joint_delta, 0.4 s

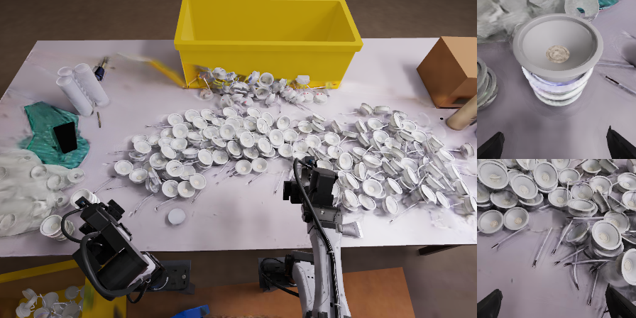R joints -10 47 41 -41 -6 -6, 255 -253 188, 70 -1 -71, -1 -100 0, 91. L joints 46 78 12 30 -4 -2, 214 466 52, 52 63 -58, 77 -64 -1, 91. Camera -98 -26 950, 51 -3 -86, -3 -100 1

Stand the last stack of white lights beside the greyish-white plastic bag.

R500500500500500500501 L492314563261492490501
